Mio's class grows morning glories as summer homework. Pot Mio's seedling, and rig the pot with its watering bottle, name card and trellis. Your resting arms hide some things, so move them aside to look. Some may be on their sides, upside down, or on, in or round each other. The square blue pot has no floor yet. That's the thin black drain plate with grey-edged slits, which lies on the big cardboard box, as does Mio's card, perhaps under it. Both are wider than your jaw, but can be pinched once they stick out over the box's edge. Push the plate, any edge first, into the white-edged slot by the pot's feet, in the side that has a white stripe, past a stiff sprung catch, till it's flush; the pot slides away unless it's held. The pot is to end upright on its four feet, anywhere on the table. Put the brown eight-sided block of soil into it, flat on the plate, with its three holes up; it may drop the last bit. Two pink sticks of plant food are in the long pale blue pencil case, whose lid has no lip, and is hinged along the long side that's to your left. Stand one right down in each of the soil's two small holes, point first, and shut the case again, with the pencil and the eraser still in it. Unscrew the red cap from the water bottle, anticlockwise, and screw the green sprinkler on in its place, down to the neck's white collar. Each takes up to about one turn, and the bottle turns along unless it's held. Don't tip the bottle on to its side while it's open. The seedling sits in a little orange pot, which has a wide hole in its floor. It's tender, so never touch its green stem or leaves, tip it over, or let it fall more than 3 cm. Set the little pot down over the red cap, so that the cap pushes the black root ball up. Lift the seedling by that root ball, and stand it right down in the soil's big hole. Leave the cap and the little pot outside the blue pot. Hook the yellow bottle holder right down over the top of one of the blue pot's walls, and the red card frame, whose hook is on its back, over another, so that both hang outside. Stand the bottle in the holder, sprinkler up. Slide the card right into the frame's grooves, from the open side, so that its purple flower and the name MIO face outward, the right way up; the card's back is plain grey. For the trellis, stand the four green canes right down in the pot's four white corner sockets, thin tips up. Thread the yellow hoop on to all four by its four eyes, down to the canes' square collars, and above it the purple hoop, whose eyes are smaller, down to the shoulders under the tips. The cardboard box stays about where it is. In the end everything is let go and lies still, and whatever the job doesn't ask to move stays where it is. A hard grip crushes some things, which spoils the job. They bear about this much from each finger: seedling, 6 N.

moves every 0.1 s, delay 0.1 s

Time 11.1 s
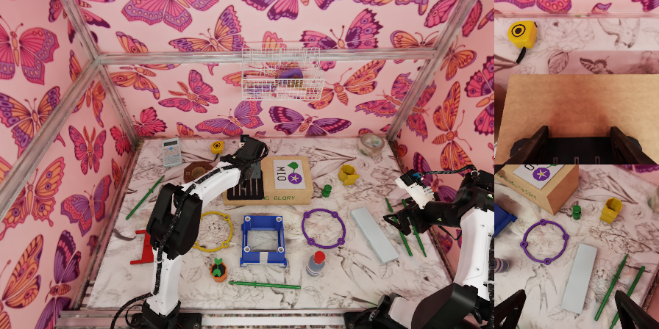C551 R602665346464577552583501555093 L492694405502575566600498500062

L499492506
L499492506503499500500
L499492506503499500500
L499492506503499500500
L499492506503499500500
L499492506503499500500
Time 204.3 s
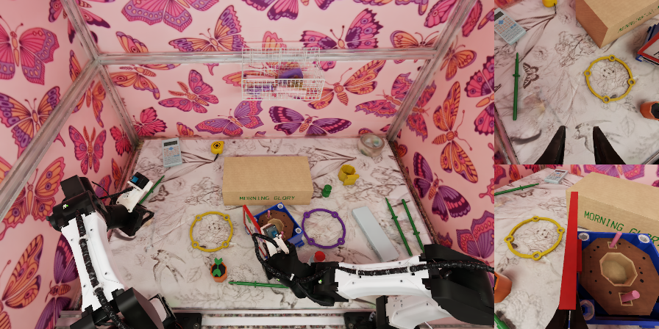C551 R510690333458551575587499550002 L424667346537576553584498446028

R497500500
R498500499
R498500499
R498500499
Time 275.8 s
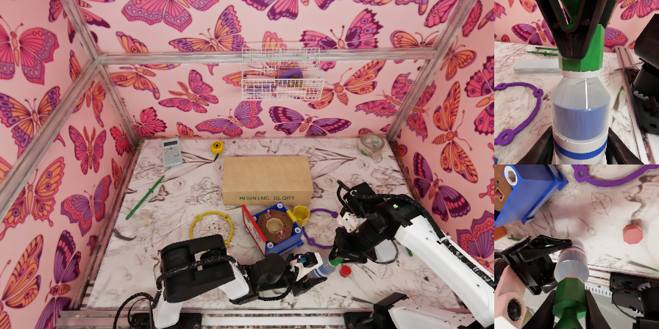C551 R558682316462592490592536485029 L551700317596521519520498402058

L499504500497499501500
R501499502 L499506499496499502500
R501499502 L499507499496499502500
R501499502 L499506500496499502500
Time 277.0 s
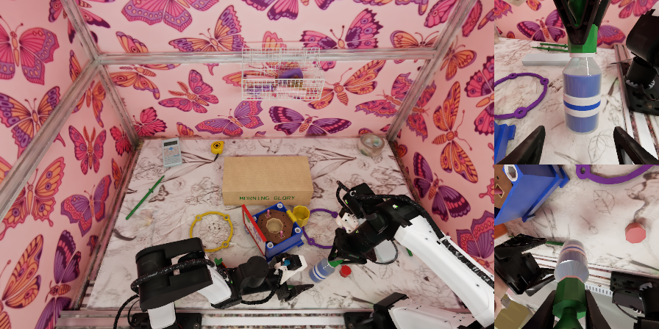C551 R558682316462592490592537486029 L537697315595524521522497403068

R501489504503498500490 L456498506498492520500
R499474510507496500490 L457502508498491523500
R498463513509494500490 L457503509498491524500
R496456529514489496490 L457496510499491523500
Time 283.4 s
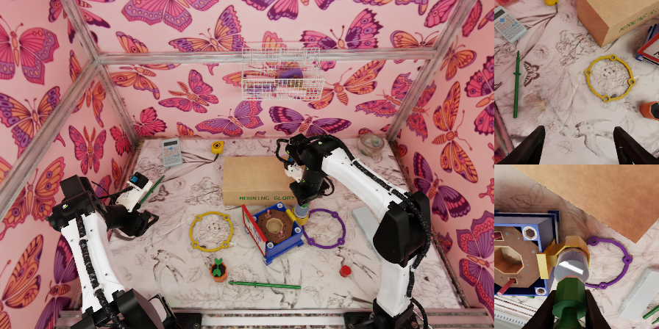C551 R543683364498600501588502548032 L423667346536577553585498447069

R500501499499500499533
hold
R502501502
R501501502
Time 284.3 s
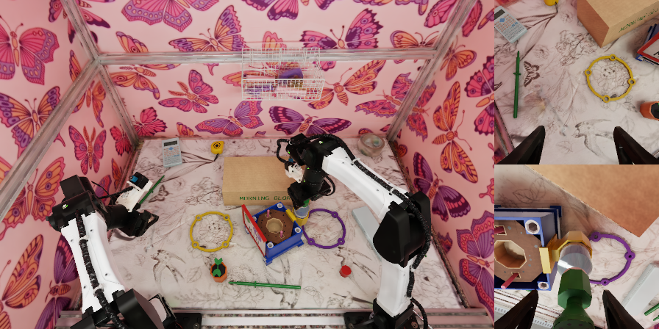C551 R543681362497600498588503547067 L423667346536577553585498447069

R500466502506499503500
R498476506509499504500
R496484504509500505500
R493483502511500506500
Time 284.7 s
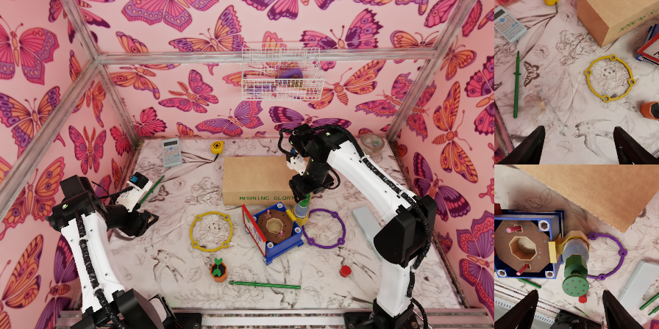C551 R542672363495600502588503547067 L423667346536577553585498447069

R481483495512503508500
R469483490513506510500
R456487482511509511500
R451490477509512511500
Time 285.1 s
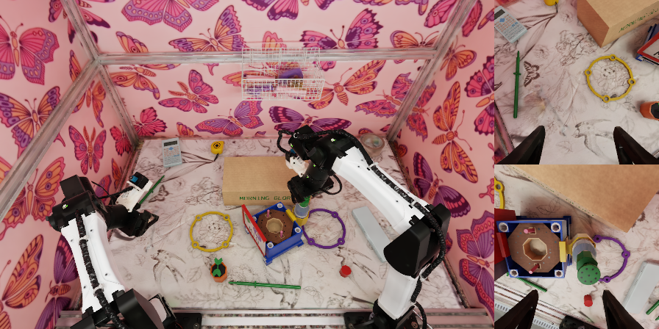C551 R538668359489599511589504546067 L423667346536577553585498447069

R450493476507515511500
R450494475506517511500
R450494476506518511500
R450493477506519511500
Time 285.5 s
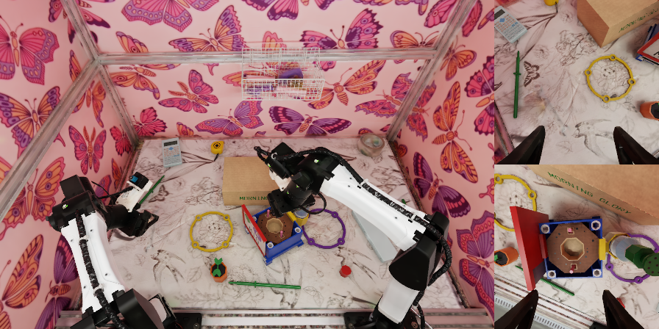C551 R522667347484597516592509538067 L423667346536577553585498447069

R450492477506519512500
R450493478505520512500
R448495479505520512500
R446496480505519511500
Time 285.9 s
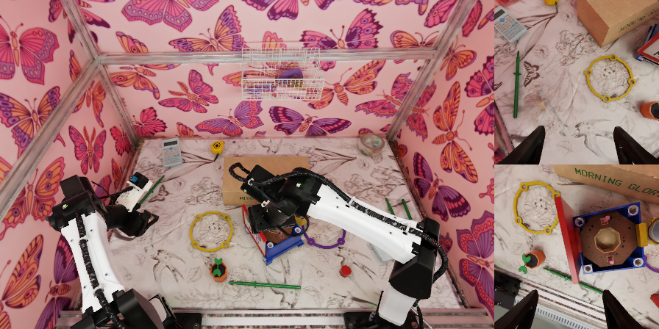C551 R510667337479596520595515528067 L423667346536577553585498447069

R444496480505519511500
R445495479505519511500
R447499479505519510500
R450505478505518508500
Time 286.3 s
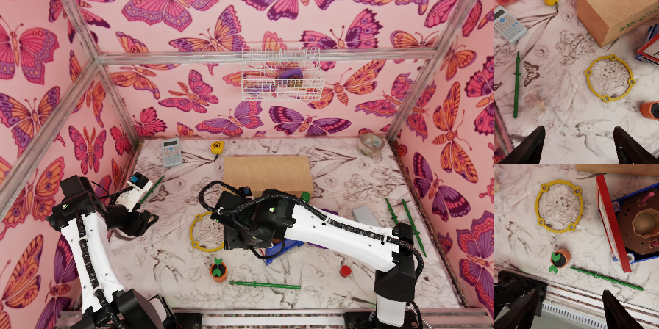C551 R492667325475594525597522513067 L423667346536577553585498447069

R459520481503517501500
R467533484501515495500
R479546491499511488500
R489553496498508485500
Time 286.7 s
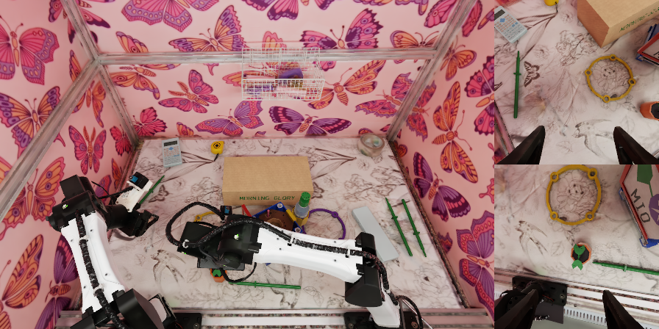C551 R478675316479594528598521501067 L423667346536577553585498447069

R498552502498505483500
R502549504498504484500
R499535505499502489500
R496525505500501493500
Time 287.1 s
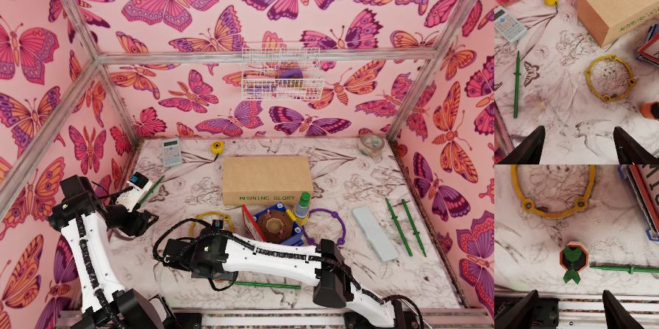C551 R476691315496597524600505496067 L423667346536577553585498447069

R496512503501501497500
R497505503
R500502502
R499502503
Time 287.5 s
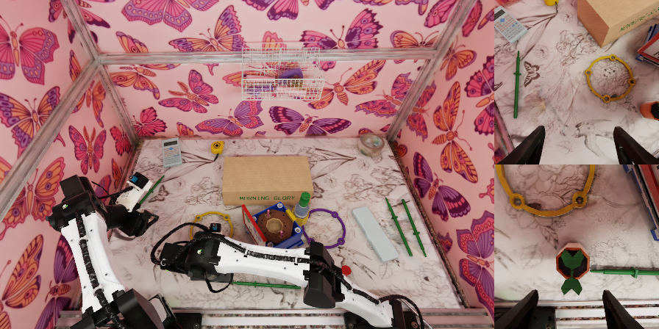C551 R475695315500597524600501495067 L423667346536577553585498447069

R499503503
R498503503
R499504503
R500504502
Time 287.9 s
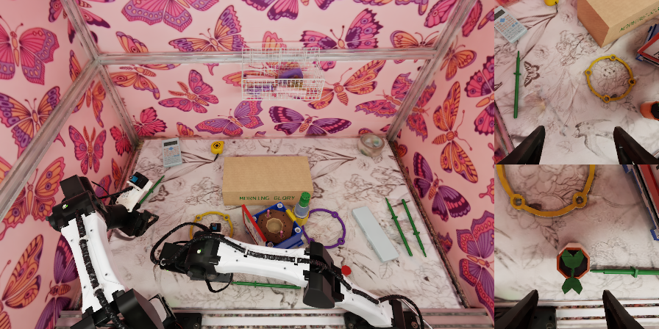C551 R475695315500597524600501495067 L423667346536577553585498447069

R501502502
R501500502
hold
hold
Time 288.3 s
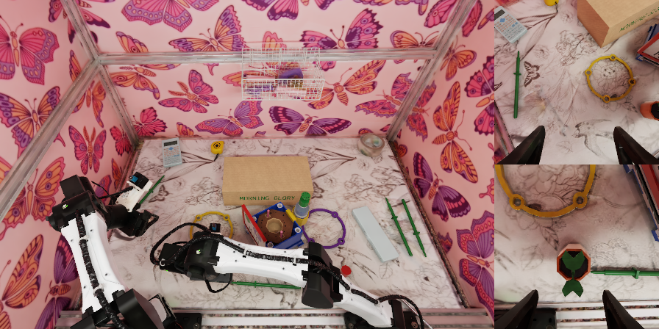C551 R475696316501597524600501495067 L423667346536577553585498447069

hold
hold
hold
hold
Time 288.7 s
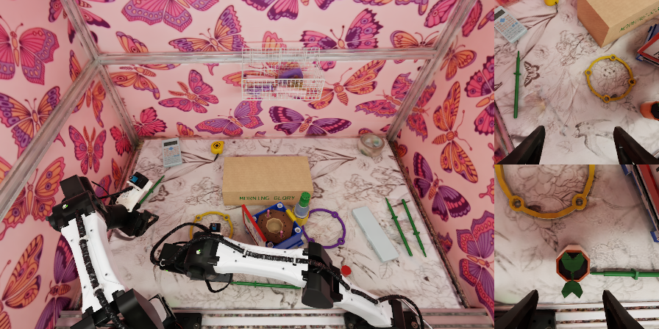C551 R475696316501597525600500495067 L423667346536577553585498447069

hold
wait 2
R497503502500500502500
R495507503
R493514506501500504500
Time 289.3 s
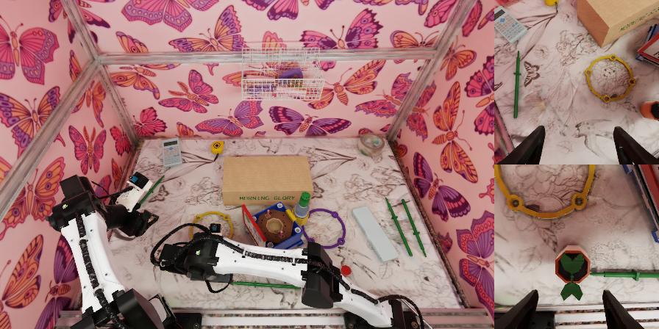C551 R475697316502597525600500495067 L423667346536577553585498447069

R490517509501500506500
R493521511501500505500
R491514512501500506500
R492506511501499506500
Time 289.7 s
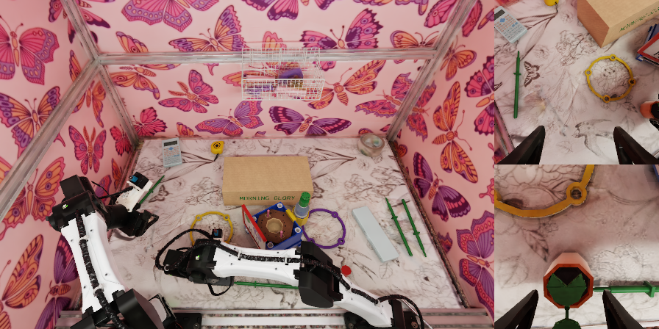C551 R476708317504597524600498494067 L423667346536577553585498447069

R495501508501499504500
R498497505501499503500
R499492503500499502500
R500490503
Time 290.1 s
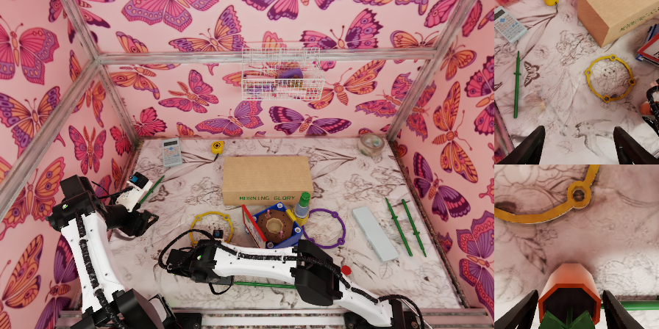C551 R476712319503597525600499493067 L423667346536577554585498447069

R499488503
R499488503
R499488502
R499488502
R499488502
R499488502
R499489502
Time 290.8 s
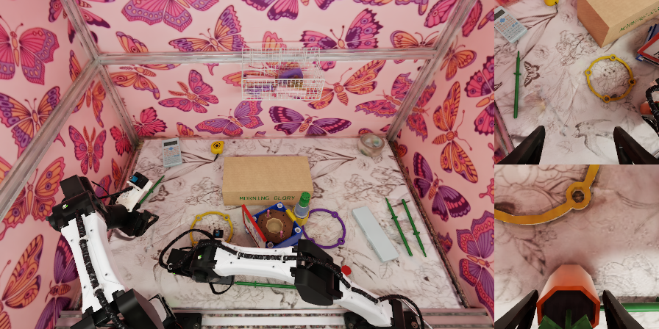C551 R476712319503597525600499494067 L423667346536577554585498447069

R499492500
R499496499
hold
hold
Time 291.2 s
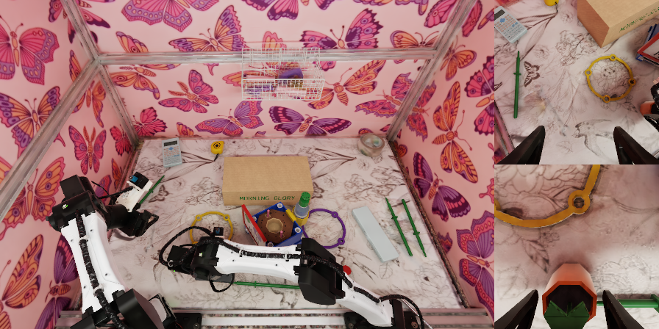C551 R476709320501597525600500494067 L423667346536577554585498447069

hold
R498501499
R499501499
R499502499
